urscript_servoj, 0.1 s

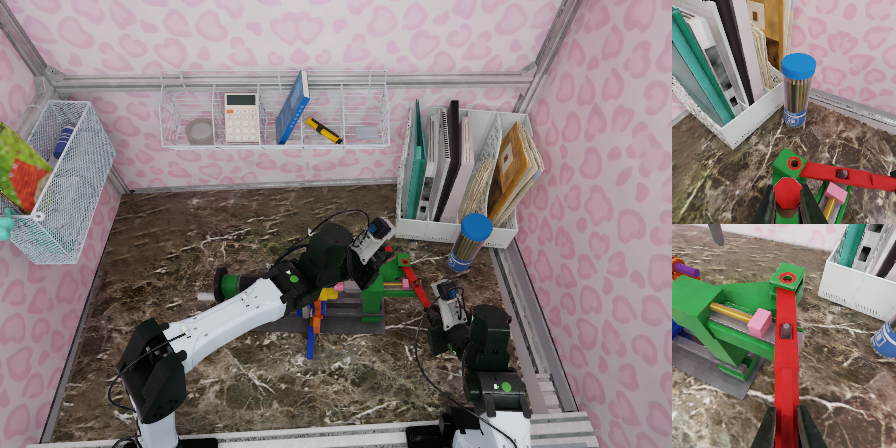R joints -5 30 30 -34 -20 -13, 234 -268 175, 79 28 -54, 32 -95 -1, 16. L joints -53 109 92 -5 8 4, 335 -174 261, 44 -81 -39, -88 -47 -2, 15. Camera -88 -45 979, 57 -3 -82, -5 -100 0
servoj([-0.0899, 0.5316, 0.5209, -0.5883, -0.3512, -0.2281]) # right
rq_move(212) # right
servoj([-0.9220, 1.9084, 1.6134, -0.0955, 0.1371, 0.0729]) # left
rq_move(213) # left

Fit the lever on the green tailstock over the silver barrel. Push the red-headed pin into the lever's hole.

servoj([-0.0899, 0.5316, 0.5215, -0.5894, -0.3514, -0.2281]) # right
rq_move(255) # right
servoj([-0.9242, 1.9180, 1.6296, -0.1027, 0.1377, 0.0706]) # left
rq_move(255) # left
